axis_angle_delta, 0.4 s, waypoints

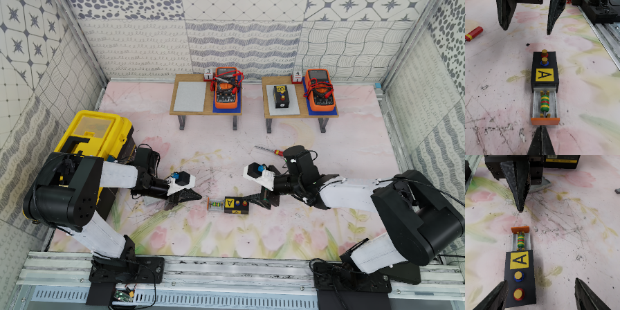R 226 -27 90, 13 85 -51, 99 -13 4, 66. L 207 129 57, -1 -90 -43, -100 2 -1, 0. Camera -143 -3 863, 53 3 -85, 3 -100 -2

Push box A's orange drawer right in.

right position: -2.6 0.2 -2.0; rotation: -0.13 0.37 0.92 6.7; gripper: 6.6
left position: -0.6 -0.1 -0.2; rotation: -0.19 0.98 -0.08 1.5
